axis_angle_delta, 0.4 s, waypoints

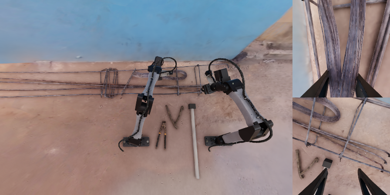R 370 -201 181, 27 10 -96, 35 -94 0, 69. L 518 123 70, 26 -24 -94, -97 -4 -25, 51. Camera 70 229 1076, 25 0 -97, -1 -100 0

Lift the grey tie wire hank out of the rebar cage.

right position: 0.0 0.0 0.0; rotation: -0.70 -0.63 0.34 0.4; gripper: 7.0
left position: -0.5 4.0 0.0; rotation: -0.34 0.47 0.82 1.0; gripper: 1.1
